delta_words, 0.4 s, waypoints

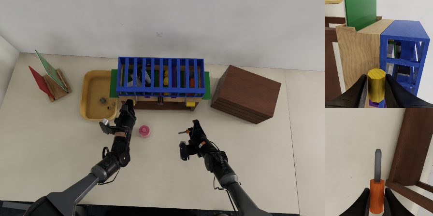R 155 904 158, -22 78 58, -19 -62 76, 15. L -96 793 245, 12 28 95, 0 -96 28, 19. Camera 1002, 3 96 28, 100 -3 0

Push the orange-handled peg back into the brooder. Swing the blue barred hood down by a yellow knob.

R left 35 up 35 away 46 tipaway 18 cw 2 tipleft 5 close 5 L right 2 down 2 away 3 tipaway 2 close 4
